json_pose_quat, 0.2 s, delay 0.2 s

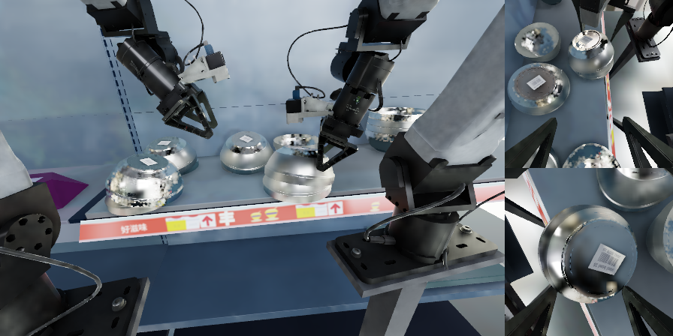R 204 -201 80, 20 30 -93, 87 -50 3, 91. L 262 26 150, -11 -63 -77, -99 14 3, 91. Camera -171 20 244, 90 -16 -41, -20 -98 -5
{"right": {"position": [0.204, -0.201, 0.080], "rotation": [0.081, -0.849, -0.495, -0.167], "gripper": 0.091}, "left": {"position": [0.262, 0.026, 0.150], "rotation": [0.267, 0.620, -0.706, 0.212], "gripper": 0.091}}

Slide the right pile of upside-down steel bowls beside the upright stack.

{"right": {"position": [0.205, -0.168, 0.075], "rotation": [0.082, -0.875, -0.453, -0.149], "gripper": 0.092}, "left": {"rotation": [0.267, 0.620, -0.707, 0.212], "gripper": 0.092}}
